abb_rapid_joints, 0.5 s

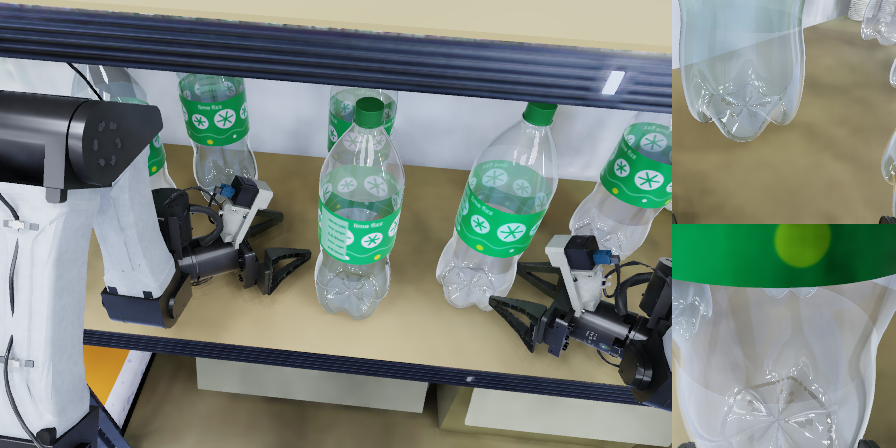R joints -13 112 17 67 -65 -28, 311 -188 48, 58 79 -21, 81 -58 3, 70. L joints -3 129 31 82 53 8, 376 120 32, 55 -82 -16, -82 -56 7, 91. Camera -93 26 549, 70 4 -72, 9 -100 3
T_ROB_R: MoveAbsJ [-13.5,112.4,16.6,66.7,-64.7,-28.0], vmax, fine, tool0;
T_ROB_R: g_MoveTo 70.1;
T_ROB_L: MoveAbsJ [-2.5,129.0,31.4,82.4,53.2,7.9], vmax, fine, tool0;
T_ROB_L: g_MoveTo 91.4;

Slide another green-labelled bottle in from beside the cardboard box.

T_ROB_R: MoveAbsJ [-10.2,115.7,15.6,74.6,-63.5,-22.8], vmax, fine, tool0;
T_ROB_R: g_MoveTo 70.3;
T_ROB_L: MoveAbsJ [4.9,118.1,15.5,87.4,45.5,9.4], vmax, fine, tool0;
T_ROB_L: g_MoveTo 92.2;
